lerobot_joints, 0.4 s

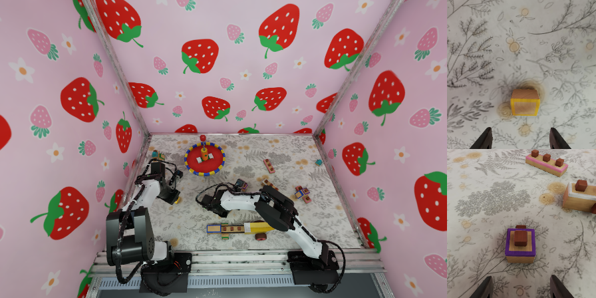R joints 63 136 94 -62 59 105, 305 -17 39, 71 -50 -49, -56 -83 2, 50. L joints 8 82 47 -43 8 37, 272 317 68, 23 -11 -97, -50 -87 -2, 50. Camera -114 86 904, 63 -2 -78, -2 -100 2
{"right_j1.pos": 63.1, "right_j2.pos": 136.0, "right_j3.pos": 93.8, "right_j4.pos": -62.1, "right_j5.pos": 59.5, "right_j6.pos": 105.4, "right_grip.pos": 54, "left_j1.pos": 8.2, "left_j2.pos": 82.2, "left_j3.pos": 47.4, "left_j4.pos": -42.6, "left_j5.pos": 7.6, "left_j6.pos": 36.8, "left_grip.pos": 54}

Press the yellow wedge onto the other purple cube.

{"right_j1.pos": 63.1, "right_j2.pos": 136.0, "right_j3.pos": 94.1, "right_j4.pos": -62.0, "right_j5.pos": 59.1, "right_j6.pos": 105.5, "right_grip.pos": 55, "left_j1.pos": 8.8, "left_j2.pos": 82.8, "left_j3.pos": 46.9, "left_j4.pos": -42.8, "left_j5.pos": 8.6, "left_j6.pos": 37.7, "left_grip.pos": 54}
